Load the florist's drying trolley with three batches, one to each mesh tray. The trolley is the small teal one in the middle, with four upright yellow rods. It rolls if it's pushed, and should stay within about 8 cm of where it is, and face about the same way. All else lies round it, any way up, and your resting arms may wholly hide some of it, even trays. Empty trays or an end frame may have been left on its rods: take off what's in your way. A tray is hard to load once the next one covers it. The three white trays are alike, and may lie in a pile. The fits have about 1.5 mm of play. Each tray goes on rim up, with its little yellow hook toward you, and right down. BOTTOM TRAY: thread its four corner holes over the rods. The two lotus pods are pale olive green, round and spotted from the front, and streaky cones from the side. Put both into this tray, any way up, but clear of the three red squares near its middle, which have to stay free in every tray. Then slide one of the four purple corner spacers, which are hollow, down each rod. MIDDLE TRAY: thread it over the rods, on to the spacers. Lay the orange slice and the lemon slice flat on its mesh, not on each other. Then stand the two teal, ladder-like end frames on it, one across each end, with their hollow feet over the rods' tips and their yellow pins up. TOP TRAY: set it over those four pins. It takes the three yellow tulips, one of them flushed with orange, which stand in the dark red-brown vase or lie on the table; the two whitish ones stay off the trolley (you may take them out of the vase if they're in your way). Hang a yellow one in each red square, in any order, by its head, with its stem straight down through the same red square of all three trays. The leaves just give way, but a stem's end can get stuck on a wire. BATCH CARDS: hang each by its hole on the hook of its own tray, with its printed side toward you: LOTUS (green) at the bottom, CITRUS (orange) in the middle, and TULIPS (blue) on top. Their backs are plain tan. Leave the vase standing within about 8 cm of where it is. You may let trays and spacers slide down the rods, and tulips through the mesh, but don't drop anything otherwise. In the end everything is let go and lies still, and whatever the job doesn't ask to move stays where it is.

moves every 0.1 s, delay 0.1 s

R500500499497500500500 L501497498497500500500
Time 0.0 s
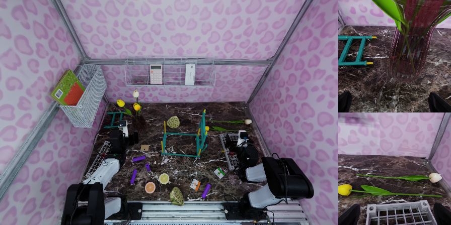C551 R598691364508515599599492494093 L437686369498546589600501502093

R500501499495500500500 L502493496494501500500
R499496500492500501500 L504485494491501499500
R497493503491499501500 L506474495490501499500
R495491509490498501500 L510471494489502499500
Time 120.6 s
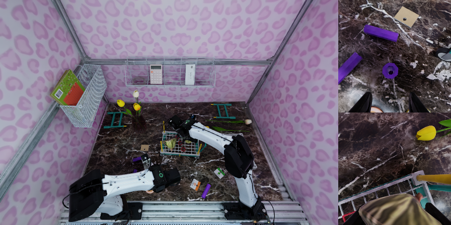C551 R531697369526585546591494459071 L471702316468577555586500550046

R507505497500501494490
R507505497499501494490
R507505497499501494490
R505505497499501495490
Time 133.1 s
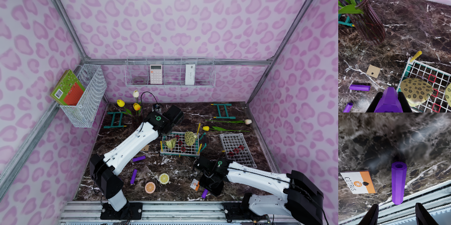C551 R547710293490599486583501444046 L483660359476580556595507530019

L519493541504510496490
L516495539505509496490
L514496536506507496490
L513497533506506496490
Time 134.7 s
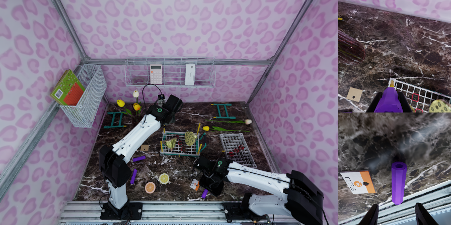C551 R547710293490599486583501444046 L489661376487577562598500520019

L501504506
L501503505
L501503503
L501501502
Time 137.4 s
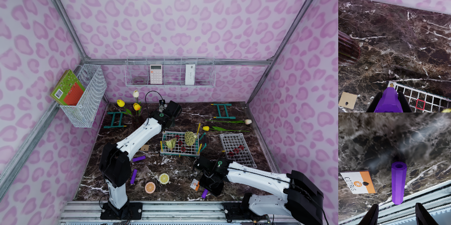C551 R547710293490599486583501444046 L489673378487578562598501519019

L500493500
L500493500
L500493500
L500493499
L500494499
L500494499
L500496500
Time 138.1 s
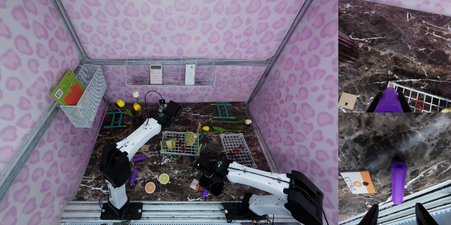C551 R547710293490599486583501444046 L489672378488577562598500519019

hold
hold
hold
R498504500 L500500500500500501516
R496508501501501501500 L500500500500500501516
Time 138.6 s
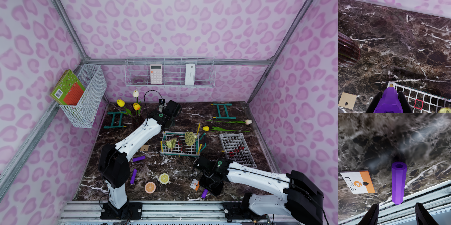C551 R547710293490599486583501444046 L489671378488577563598500519019

R494514500 L500500500500500500514
R494519500
R494520498 L499498495499500501500
R496520498 L500495490
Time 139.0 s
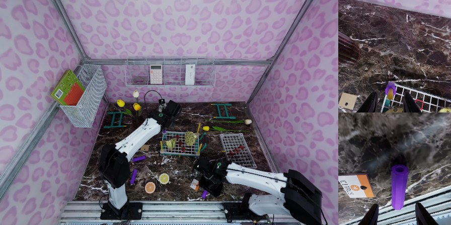C551 R546713293490599486583501444046 L489671378488577563598500519033

R496517499 L499489482497500502500
R497515500501502500500 L499483475496501502500
R497512500 L492483470494503502508
R499510500500501499500 L485485470493504502508
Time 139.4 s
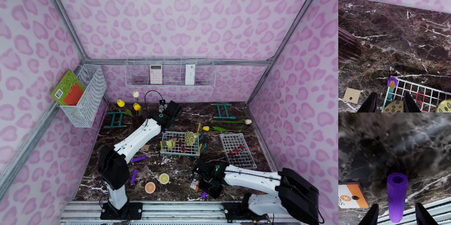C551 R547718292490599486583501444046 L489669374487578561598502517035

R499507500 L475497468490505503508
R499506501 L470512466487506504500
R499504501 L472522470485506505500
R499504501 L473525471485506504500
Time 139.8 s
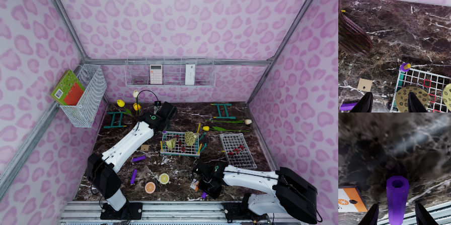C551 R546719292490599486583501444046 L482665366488581558599505514044

R499504500 L475525470485507503500
R499504500 L475524469486506503500
R500503500 L475522467486506502500
R500502500 L477523466486506501500
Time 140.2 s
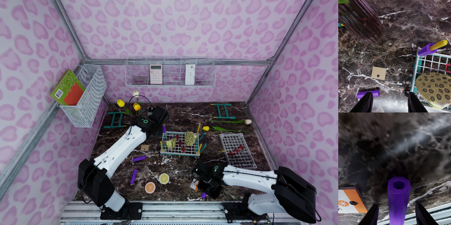C551 R546719292490599486583501444046 L473671358486586549599510509044

L478523466486506501500
L479524464485506500500
L480524463485507500500
L481524464486506500500
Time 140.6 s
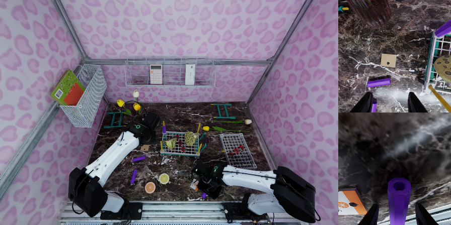C551 R546720292490599486582501443046 L465676350487590541599513505044

L482525462486506499500
L483525460485506498500
L484524461486506498500
L486524460485506497500
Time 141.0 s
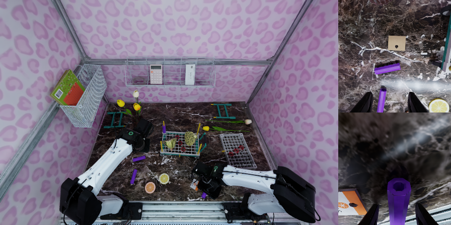C551 R546720292490599487582500443046 L458683340488594532599513499044

L487526459485506497500
L489525461486506497500
L491527460485507496500
L492529459485507495500
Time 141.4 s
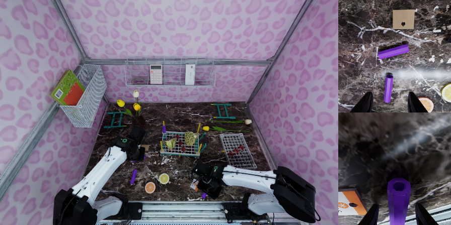C551 R546720292490599487582500443046 L452689330490597523599511494044

L493527463486506494500
L494528465486505494500
L496527470487505494500
L497527472488504494500
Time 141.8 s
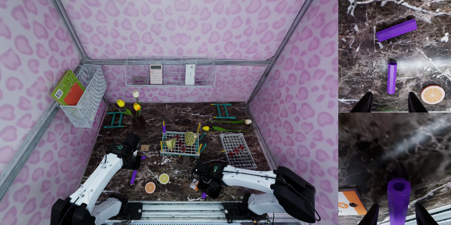C551 R546720292490599487582500443046 L448697320494599513599507490044

L500519481491503495500
L502516486494502495500
L503515489495501495500
L501517487494500496500
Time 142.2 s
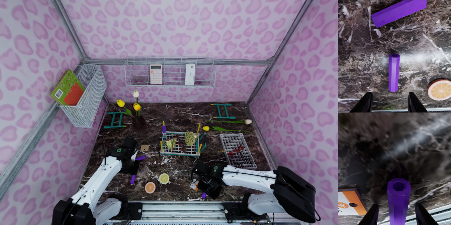C551 R546720292490599487582500443046 L446702316496600507599505487044

L501515488494500496500
L502512490495500497500
L503511490495500497500
L503511489494500497500
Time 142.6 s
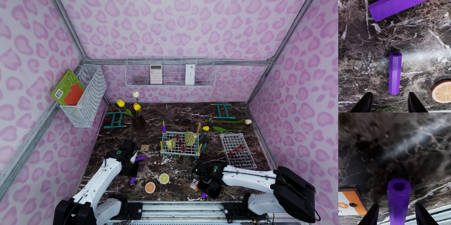C551 R546720292490599487582500443046 L446706314497600505599504488044

L503512488493500497500
L502512487493500498500
L503510488493500498500
L503508489494500498500
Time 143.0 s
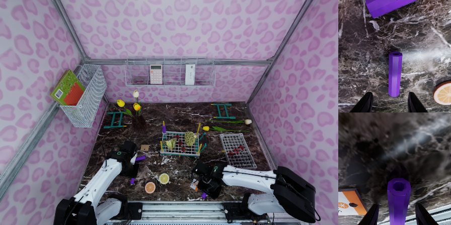C551 R546720292490599487582500443046 L445708313497600504599504487044

L503506490494500498500
L503506490494500498500
L503506490494500498500
L503506490494500498500
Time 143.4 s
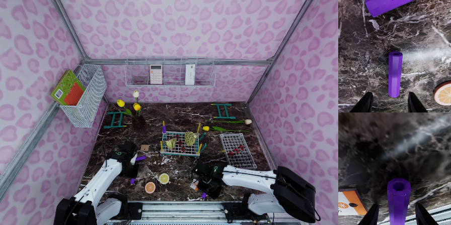C551 R546720292490599487582500443046 L445708313497600504599504487044

L503505491495500498500
L502503494497500498500
L501501496
L500500497
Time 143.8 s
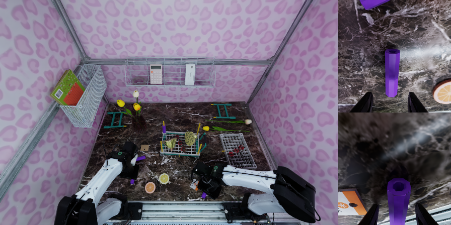C551 R546720292490599487582500443046 L446710312499600501599502487044

L500500498
hold
hold
hold
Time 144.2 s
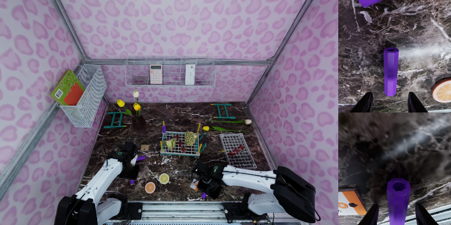C551 R546720292490599487582500443046 L446710311499600500599501487044

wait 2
R500500500500500500460
R500500500500500500460
R500500500500500500475
R500500500500500500482
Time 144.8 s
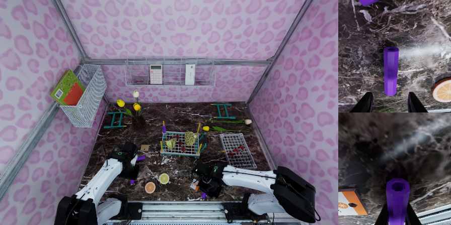C551 R546720292490599486582500443018 L446710311499600500599501487044

R500500500500500500482
R500500500500500500482
R502496499500500499490
R505491497499500498490
R505483497498500498490
R503474498499500499490
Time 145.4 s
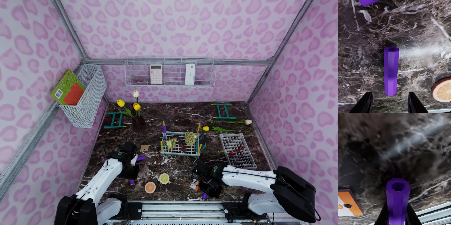C551 R548720291493599485582497443018 L446710311499600500599501487044

R495469503501500502490
R490468506503500505490
R492478505502500504490
R495486503502500503490
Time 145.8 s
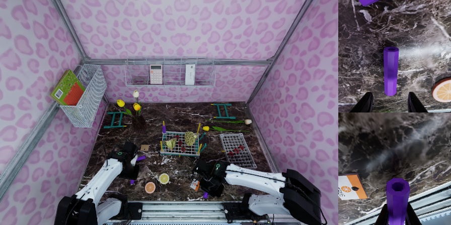C551 R547713291492599485582498443018 L446710311499600500599501487044

R496491502
R496492503
R495492504502500503490
R494492504502500503490
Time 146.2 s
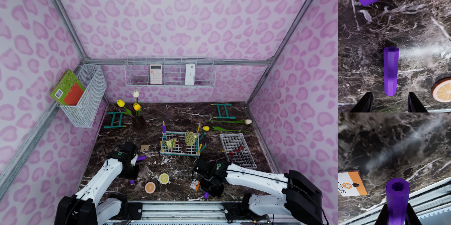C551 R548712291493599485582497443018 L446710311499600500599501487044

R494493504502501503490
R495495504
R498498502
hold
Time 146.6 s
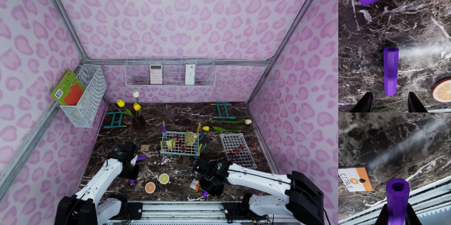C551 R546710292490599486582500443018 L446710311499600500599501487044

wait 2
R496495505502498503490
R493491509504496506490
R488484513508492510490
R486481516510490513490
R484476518512488514490
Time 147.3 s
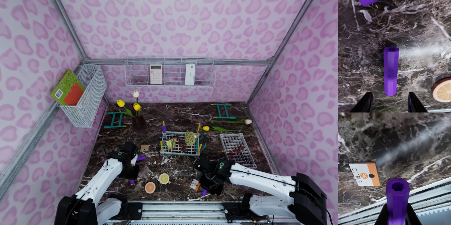C551 R544707293485598490584507446018 L446710311499600500599501487044

R483474520514488515490
R483471521515488515490
R484470521516488515490
R485468522517488515490
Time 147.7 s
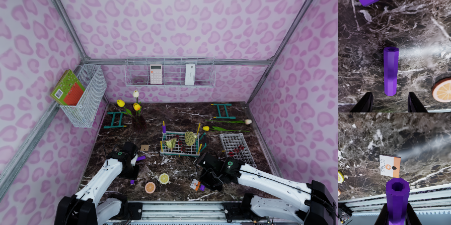C551 R541699298472596500586525456018 L446710311499600500599501487044

R485466521518488515490
R486464521519489514490
R486463520520489514490
R488461520521489513490
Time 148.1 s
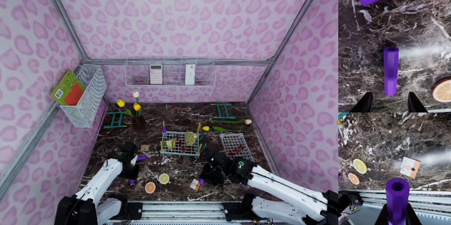C551 R538689303459590511585543469018 L446710311499600500599501487044

R489460520521489513490
R488457521523489513490
R487456521524489514490
R484456525526489514490
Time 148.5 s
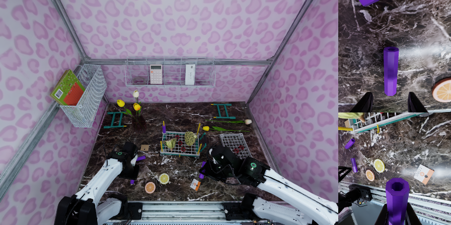C551 R537678307448582522582556485018 L446710311499600500599501487044

R482456529528489513490
R478460537529489512490
R475464542529488510490
R476468547529489509490
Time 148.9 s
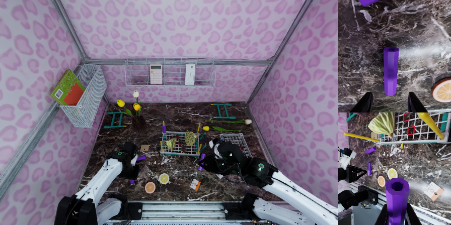C551 R535669315439572535577563504018 L446710311499600500599501487044

R476471549530488507490
R478471549530488506490
R480472548531489505490
R483472547531489504490
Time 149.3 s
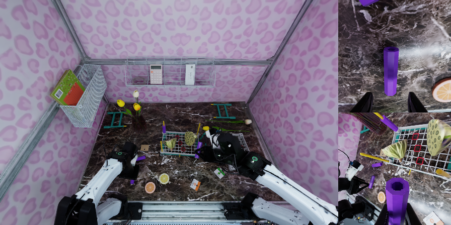C551 R532666328436563545576561522018 L446710311499600500599501487044

R485471546532490504490
R489473546532490503490
R491474544532491501490
R494477543531491500490
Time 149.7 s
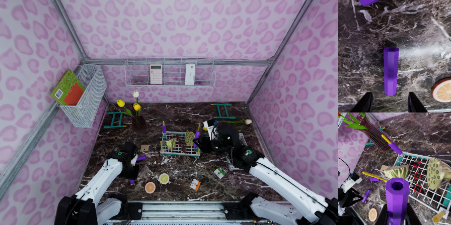C551 R531663342434552555575554539018 L446710311499600500599501487044

R496478541531492499490
R499479539531493498490
R501480537531493497490
R503481535531493496490
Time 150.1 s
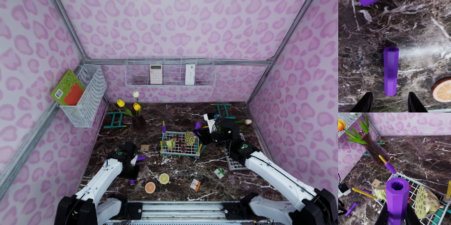C551 R533659354434541563575540552018 L446710311499600500599501487044

R505484534530494495490
R507485532530495494490
R508485530530495493490
R510487528528496493490
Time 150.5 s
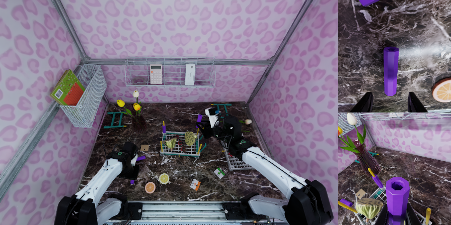C551 R537657365436531570577522560018 L446710311499600500599501487044

R510489526526497494490
R508495520521497495490
R506500515518497496490
R501500508514497498490
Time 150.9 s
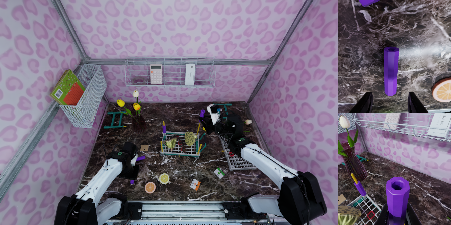C551 R542657373438523575578506562018 L446710311499600500599501487044

R499502504511497499490
R498503502508496500490
R498505502507497500490
R498506502506497501490
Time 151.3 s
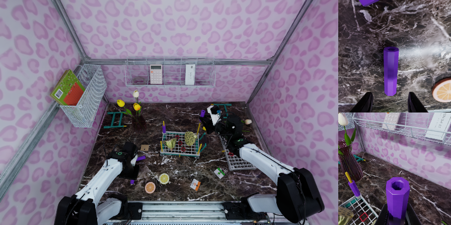C551 R543659375438520576578501563018 L446710311499600500599501487044

R497507500505497501490
R498506500504497501490
R498506500504497500490
R498506500504497500490
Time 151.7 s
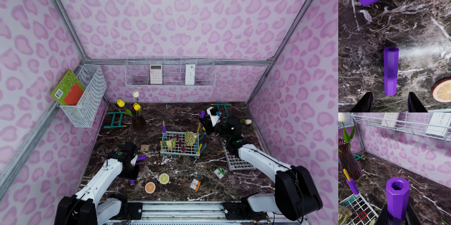C551 R543661375438520576578501563018 L446710311499600500599501487044

R498505500504497500490
R498503499504497501490
R498501500504497501490
R498500500505497501490
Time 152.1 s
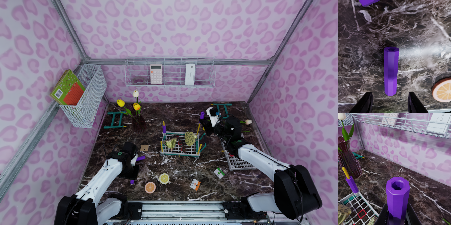C551 R543663375438521576578501563018 L446710311499600500599501487044

R498500500504497501490
R498500500504497501490
R498500500504498501490
R498497500504498501490
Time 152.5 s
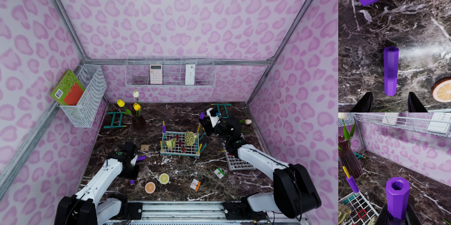C551 R543664375437520575577501564018 L446710311499600500599501487044

R498495500504499500490
R499495500
R500497500
hold
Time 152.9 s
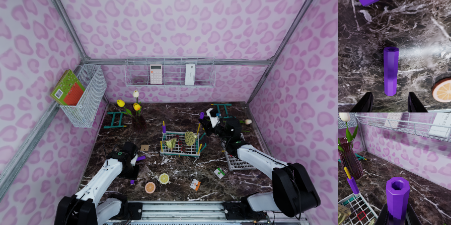C551 R542663375436517575576499565018 L446710311499600500599501487044

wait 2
R500503500
R500505500498500500490
R499508500
R499511500
R499511500
R500511501
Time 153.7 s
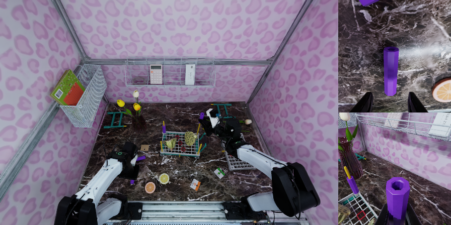C551 R542664375436518575576499565018 L446710311499600500599501487044

R500509501
R499510501
R499511501
R499511501
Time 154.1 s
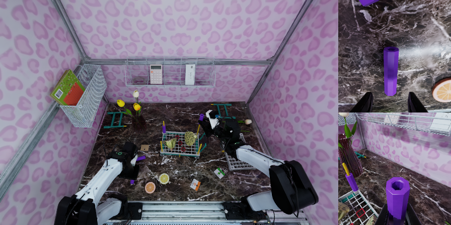C551 R542667375436519575576499565018 L446710311499600500599501487044

R500510501
R499508501
R500508501
R499508501
